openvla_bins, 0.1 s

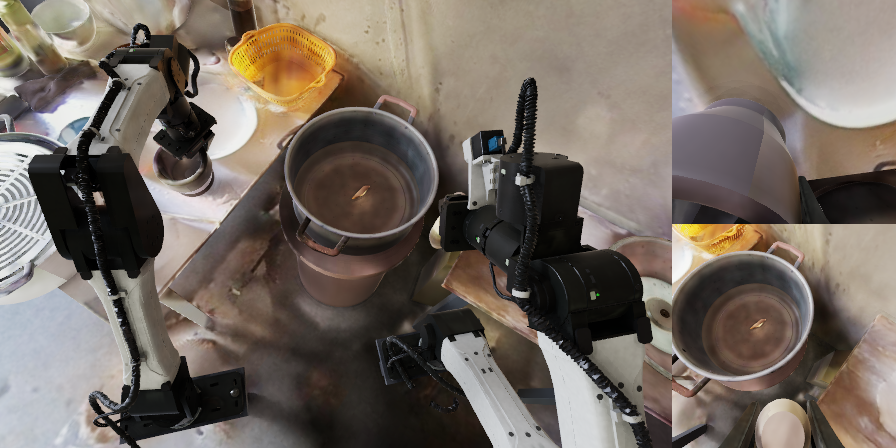R 175 -28 538, -11 -34 93, 99 -8 9, 33. L -283 -149 757, -5 29 95, 59 -77 27, 21. Camera 727, 5 -42 -91

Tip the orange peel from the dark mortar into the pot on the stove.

128 128 128 128 128 128 0 128 127 128 128 128 128 0
